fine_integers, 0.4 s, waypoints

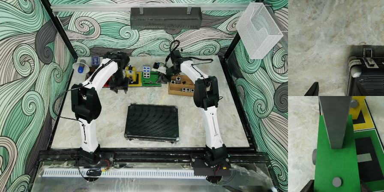R 501 -42 64, 6 71 -70, 99 -10 -2, 53. L 353 177 133, -7 1 -100, -7 -100 0, 46. Camera -136 26 888, 52 2 -85, 1 -100 -2
50128,-4230,6361,-18569,-16599,-7582,5267,35257,17663,13334,-31309,1059,1077,4620

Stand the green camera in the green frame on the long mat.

53895,-4798,5427,-19073,-16097,-7987,3630,36060,10508,8397,-31204,985,3539,4618
